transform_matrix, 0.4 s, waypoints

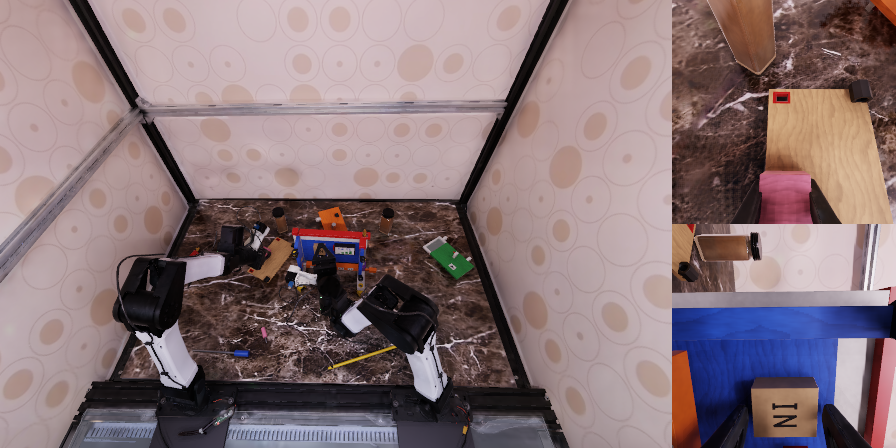R 379 -9 149, 98 18 0, 0 -3 100, 52. L 448 202 46, 61 -33 -72, -47 -88 1, 30. Camera -121 -72 885, 64 2 -77, 2 -100 -1
right matrix: -0.182 0.000 0.983 0.379 0.983 -0.026 0.182 -0.009 0.025 1.000 0.005 0.149; gripper: 0.052
left matrix: 0.638 -0.467 0.612 0.448 -0.332 -0.884 -0.328 0.202 0.695 0.006 -0.719 0.046; gripper: 0.030

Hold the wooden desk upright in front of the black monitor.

left matrix: 0.630 -0.466 0.622 0.450 -0.330 -0.885 -0.329 0.202 0.703 0.002 -0.711 0.052; gripper: 0.000
